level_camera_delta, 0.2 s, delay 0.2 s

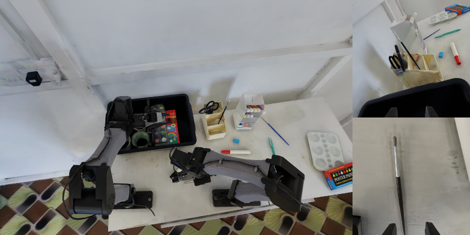R 90 842 186, 13 99 9, -26 -5 97, 30. L -49 686 375, 96 21 19, 10 39 -92, 29. Camera 900, -1 87 49, 100 2 0

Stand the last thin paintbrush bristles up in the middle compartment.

R508501491496499494501 L500500500500500500499
